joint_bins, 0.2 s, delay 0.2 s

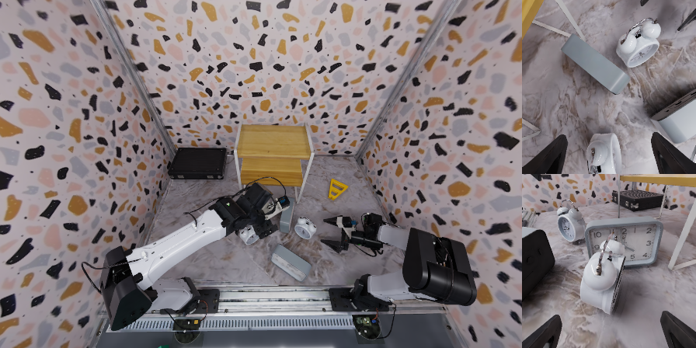R joints -21 87 28 -30 -74 -88, 229 -221 79, 34 90 -28, 93 -36 -2, 89. L joints -48 82 70 -43 5 19, 234 21 186, 32 -48 -82, -91 -40 -12, 81. Camera -57 66 791, 64 -2 -77, -1 -100 2

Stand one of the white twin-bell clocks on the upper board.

129 127 127 130 128 130 245 122 143 145 106 137 159 224
